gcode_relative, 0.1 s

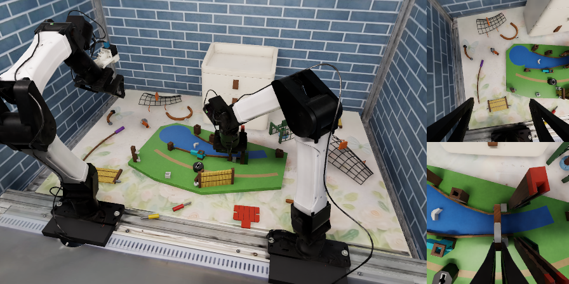R 306 -59 63, 51 2 -86, 5 -100 0, 8. L 263 320 268, 50 -10 -86, -18 -98 1, 92. Camera -467 -153 704, 77 15 -62, 20 -98 0

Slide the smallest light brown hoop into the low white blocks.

T1 G91 G1 X0.1 Y-0.3 Z0.0 A0.0 B0.0 C0.0 S0.0
